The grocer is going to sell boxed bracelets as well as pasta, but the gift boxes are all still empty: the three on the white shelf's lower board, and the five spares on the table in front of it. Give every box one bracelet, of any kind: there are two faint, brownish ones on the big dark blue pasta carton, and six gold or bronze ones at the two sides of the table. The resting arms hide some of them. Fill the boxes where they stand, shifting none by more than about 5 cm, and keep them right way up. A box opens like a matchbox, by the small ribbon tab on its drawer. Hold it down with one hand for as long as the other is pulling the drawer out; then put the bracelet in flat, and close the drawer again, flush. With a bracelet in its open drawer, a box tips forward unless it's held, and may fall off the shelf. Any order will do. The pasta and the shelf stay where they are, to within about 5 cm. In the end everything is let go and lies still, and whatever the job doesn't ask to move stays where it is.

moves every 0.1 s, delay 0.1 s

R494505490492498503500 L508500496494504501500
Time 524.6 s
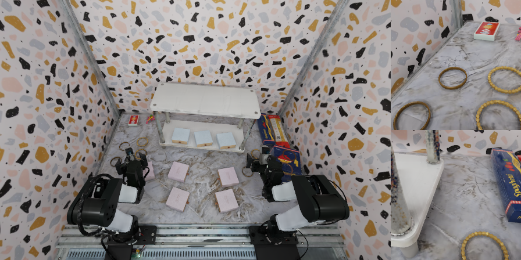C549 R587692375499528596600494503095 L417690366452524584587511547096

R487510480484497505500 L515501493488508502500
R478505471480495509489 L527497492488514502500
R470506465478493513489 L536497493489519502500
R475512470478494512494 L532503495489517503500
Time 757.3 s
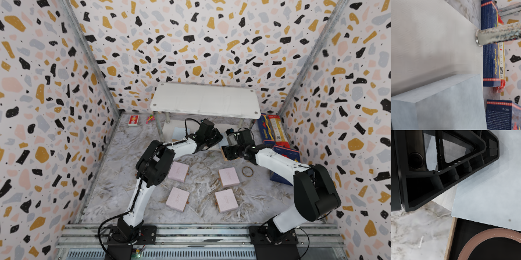C549 R545691377467579552591511541012 L543690400569550553558419501005

R501504498 L487549488489500510500
R501503498 L487549488489500510500
R501502498 L487549488489500510500
R501502498 L487549488489500510500
R501502498 L487549488489500510500
R501503498 L487549488489500510500
R501503498 L487549488489500510500
R501502498 L487549488489500510500
R501502498 L487549488489500510500
R501502498 L487549488489500510500
R501502498 L487549488489500510500
R501502498 L487549488489500510500
R501502498 L487549488489500510500
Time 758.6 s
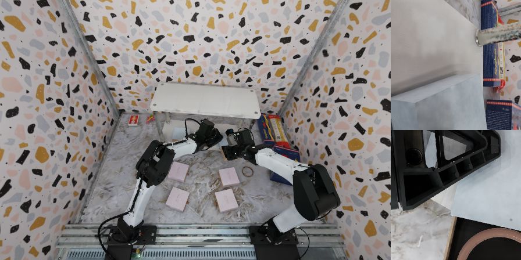C549 R545691377467579551590511541014 L543690400569550553558419501005

L487549488489500510500
L487549488489500510500
L487549488489500510500
L487549488489500510500
L487549488489500510500
L487549488489500510500
R503494497499501499500 L487549488489500510500
R504489493498501499500 L487549488489500510500
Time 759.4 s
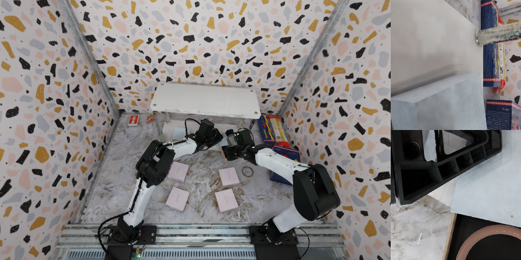C549 R545692376467580550590511541014 L543690400569550553558419501005

R510479492506505499506 L487549488489500510500
R514466493516509501506 L487549488489500510500
R520467486523513502519 L487549488489500510500
R521475480526516502516 L487549488489500510500
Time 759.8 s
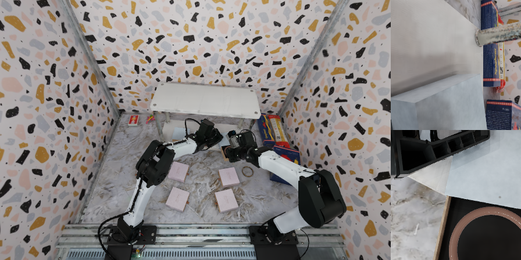C549 R549689372471578555592508539023 L543690400569550553558419501005

R519489483528517503516 L487549488489500510500
R517497490529518505509 L487549488489500510500
R511500507528517506505 L487549488489500510500
R505497520527516506500 L487549488489500510500
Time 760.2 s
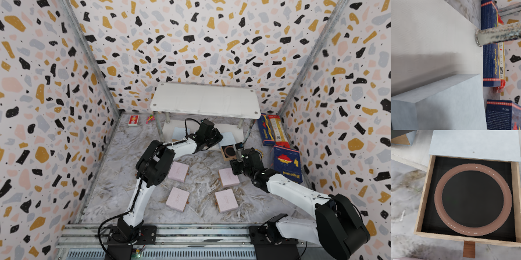C549 R555693362479567572596499529042 L543690400569550553558419501005

R498492532519510506500 L487549488489500510500
R496493535510506505500 L487549488489500510500
R495487540506503505500 L487549488489500510500
R492481546507502505500 L487549488489500510500
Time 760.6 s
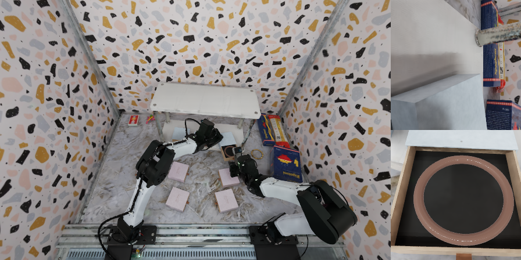C549 R555700367485561578598496522043 L543690400569550553558419501005

R490479547507501505500 L487549488489500510500
R490481545507500504500 L487549488489500510500
R490481540507500504500 L487549488489500510500
R491482536507500503500 L487549488489500510500
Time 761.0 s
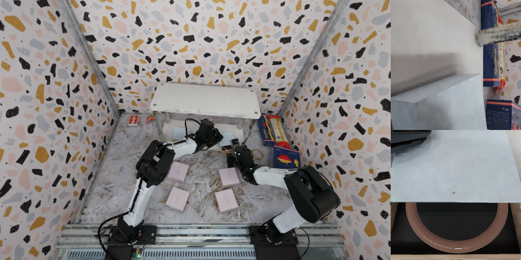C549 R553699381486560579598497520043 L543690400569550553558419501005

R493482529507500503500 L487549488489500510500
R494483525506500503500 L487549488489500510500
R495484521506500503500 L488548487489500510500
R496485518506500504500 L488548486488500511500
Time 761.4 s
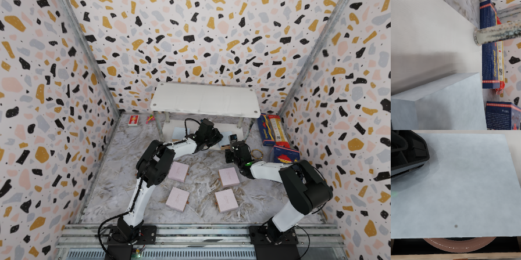C549 R552698385487560579598496519043 L543690401569549554558418500005

R496485515506499504500 L492534487491501508500
R496486514506499504500 L496519490494501505500
R496486514506499504500 L497515491495501504500
R496482504503495503500 L497502488495501504500
R496478494499491502500 L497488485495501504500
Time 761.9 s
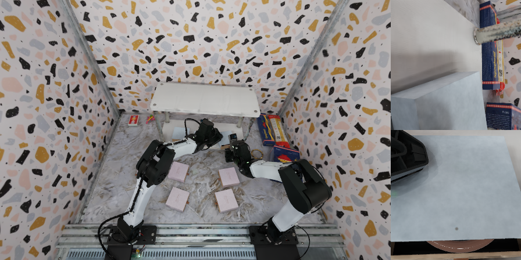C549 R552698385487560579598496519043 L543690401569549554558418500005

R495477491499490502500 L497484485495501503500
R492470480499486501500 L495477474495500503500
R490468472498482500500 L494469466
R491473470498482499500 L495465464
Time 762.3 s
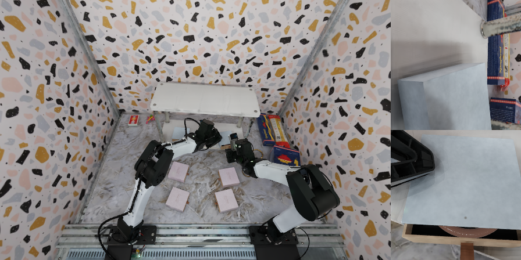C549 R551694382479562575596497529043 L541690397566555551562421504005

R489483465497481499500 L488463466502501498500
R487494461496481498500 L480460472505500495500
R487500459495481497500 L474460475506500493500
R485502460496481497500 L472460480506501493500
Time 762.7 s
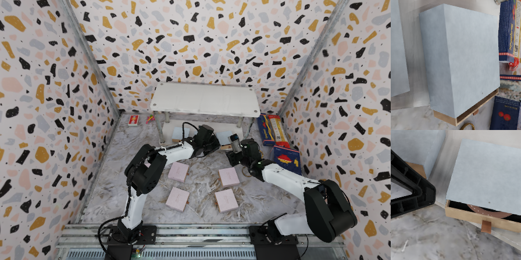C549 R549687373468564570589496545043 L536690383564561546566425508005

R482502462497481498500 L471461486507501492500
R481504462497481498500 L468465488507502493500
R486503471498485499500 L477467492507502493500
R483502474498486499500 L478468492507503494500
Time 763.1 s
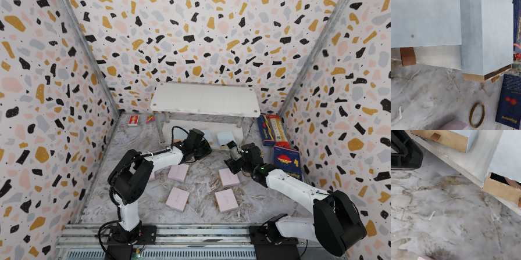C549 R545688362459568561580496559043 L524689375563563545566426510005

R480503474499485499500 L475471490506503494500
R475504471498483499500 L466475486505503495500
R481502476499487500500 L474475490505503495500
R478501481499487500500 L475475490506503496500
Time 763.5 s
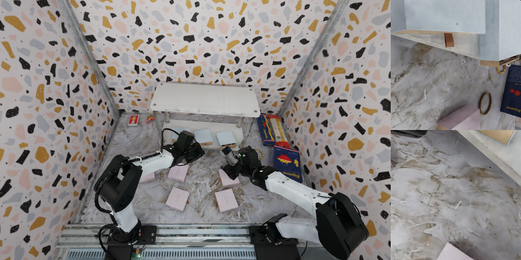C549 R540690355453570553571495570043 L514688371564564544566426511005

R473502483499486500500 L473477488506504496500
R467502483499483500500 L465480484505503496500
R474501489499487501500 L474479490506503496500
R471496495499487501500 L476479490507503495500
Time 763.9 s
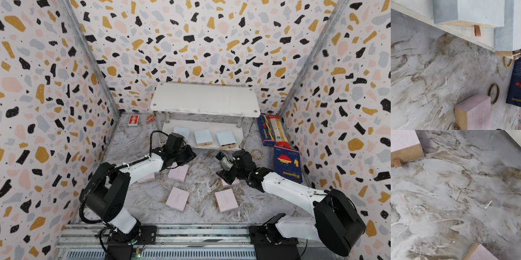C549 R533694349448573544561496579043 L503688366563565543567427512005

R466493498500485501500 L474482489507504495500
R458494497499482501500 L465485486507503495500
R469495496499486502500 L476481492508503495500
R470497496499487501500 L478483491508503496500
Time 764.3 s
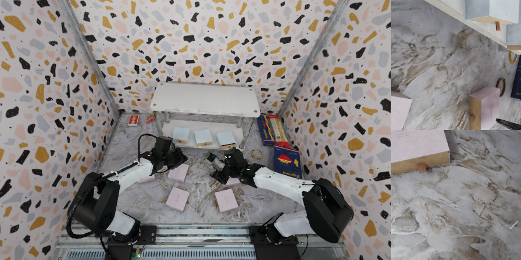C549 R524695349444575535549497587043 L493689362563564543566426513005

R470498496499486501500 L478486490508504496500
R466498497498485500500 L472490489507503496500
R469498497498486501500 L476489491507503496500
R474499498499489501500 L485490494508503496500
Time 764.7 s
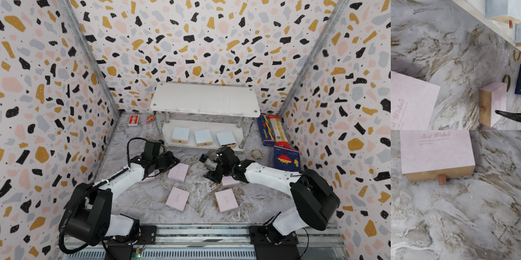C549 R515697348442577525537498593043 L482690358563564544566426514005

R477500498499492502500 L491491496508504497500
R480500498499493502500 L494492498508503497500
R482498499500494502500 L495490502509502497500
R483496501501495503500 L496489503509502497500
